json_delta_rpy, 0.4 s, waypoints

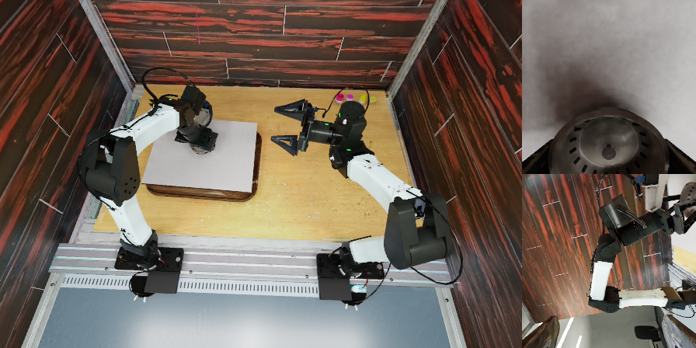R 289 -64 323, 15 99 2, -22 5 -97, 90. L 379 187 106, 27 -8 -96, -31 -95 0, 84. Camera -190 -31 886, 50 1 -86, 3 -100 1

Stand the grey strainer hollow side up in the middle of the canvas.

{"right": {"rotation": {"roll": -0.1, "pitch": 0.0, "yaw": 0.0}, "grip": 1.00}, "left": {"position": {"x": -4.2, "y": -1.4, "z": -8.6}, "rotation": {"roll": -0.1, "pitch": 1.9, "yaw": 0.4}, "grip": 1.00}}
